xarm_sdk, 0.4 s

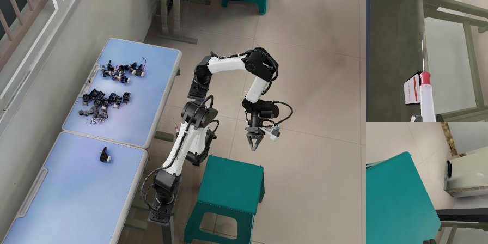R -301 -84 26, -10 89 -44, 38 44 81, 0. L 37 -38 75, 69 -62 -37, -42 7 -91, 10. Camera -240 968 1605, 15 -57 -81, -97 -25 0
right.set_servo_cartesian([-301.1, -84.0, 26.4, 118.5, -22.1, 174.5])
right.set_gripper_position(0)
left.set_servo_cartesian([37.5, -38.2, 75.1, -112.1, -11.9, -126.9])
left.set_gripper_position(92)

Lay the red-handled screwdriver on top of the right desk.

right.set_servo_cartesian([-301.0, -84.0, 26.4, 118.5, -22.1, 174.5])
left.set_servo_cartesian([29.1, -38.3, 162.2, -117.4, -37.1, -124.7])
left.set_gripper_position(45)
